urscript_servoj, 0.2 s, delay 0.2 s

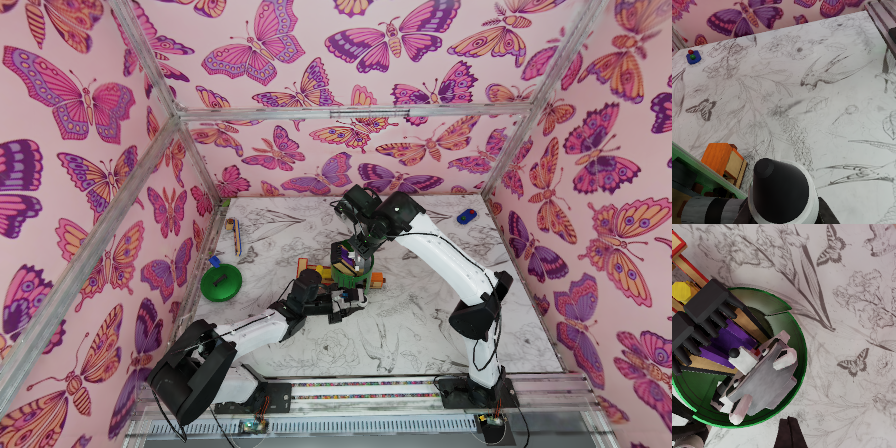R joints 49 118 136 -88 16 1, 328 -7 261, 42 7 -90, 65 -72 25, 0. L joints -37 78 27 23 38 33, 215 9 124, 17 -92 -36, -97 -9 -23, 31. Camera -105 73 888, 62 0 -78, -2 -100 -1
servoj([0.8532, 2.0610, 2.3796, -1.5378, 0.2855, 0.0140]) # right
rq_move(255) # right
servoj([-0.6487, 1.3694, 0.4781, 0.4018, 0.6670, 0.5750]) # left
rq_move(171) # left

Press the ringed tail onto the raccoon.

servoj([0.9025, 2.0770, 2.3461, -1.4979, 0.3963, -0.0224]) # right
rq_move(255) # left
